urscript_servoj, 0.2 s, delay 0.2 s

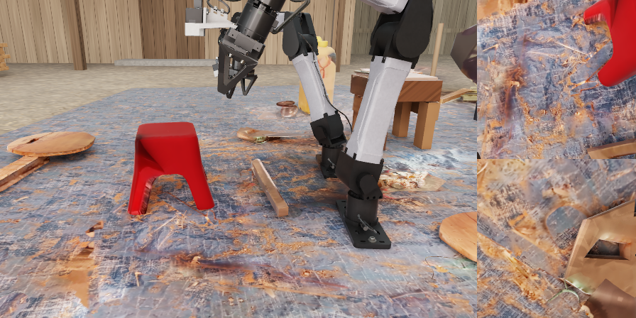R joints -44 116 120 -86 -1 -11, 300 -459 180, 11 -6 -99, -54 -84 -1, 92. L joints 13 77 100 -85 6 12, 276 227 300, 45 0 -89, 0 -100 -1, 92. Camera 214 920 384, 6 -95 -31, -100 -6 0
servoj([-0.7672, 2.0267, 2.0869, -1.4992, -0.0258, -0.1939]) # right
rq_move(0) # right
servoj([0.2199, 1.3510, 1.7381, -1.4822, 0.1075, 0.2024]) # left
rq_move(0) # left

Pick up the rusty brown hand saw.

servoj([-0.8565, 2.1371, 2.1264, -1.5065, 0.0002, -0.1779]) # right
